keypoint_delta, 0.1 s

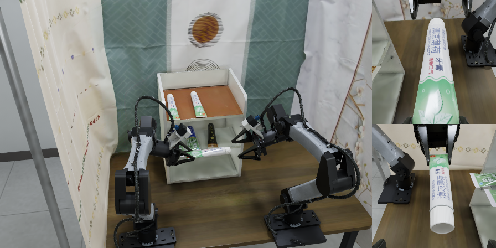R 181 792 1039, -94 30 -14, -14 0 99, 88. L 8 806 1020, 91 38 17, 17 4 -98, 38. Camera 1061, -1 55 83, 100 1 0

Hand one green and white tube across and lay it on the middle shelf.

R499498499501499495500500504 L501500498498489529512494454
